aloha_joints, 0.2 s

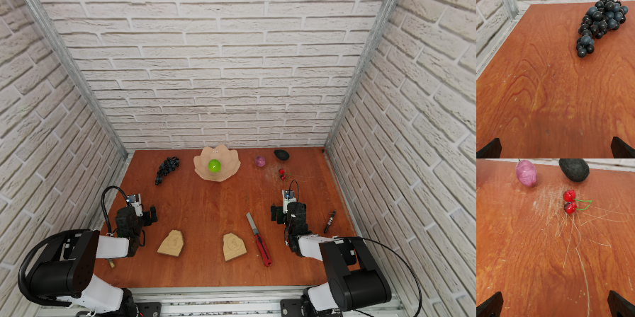R joints 9 86 21 36 8 0, 369 -270 72, 87 0 -49, 3 -100 7, 92. L joints 4 94 20 44 -9 2, 372 358 55, 85 22 -48, 20 -98 -9, 92. Camera -74 -63 870, 67 -1 -74, -2 -100 -1
[0.071, 1.635, 0.357, 0.769, -0.156, 0.026, 1.00, 0.157, 1.497, 0.367, 0.624, 0.135, -0.001, 1.00]

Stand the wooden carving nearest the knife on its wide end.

[0.071, 1.635, 0.357, 0.769, -0.156, 0.026, 1.00, 0.194, 1.462, 0.395, 0.515, 0.154, 0.011, 1.00]
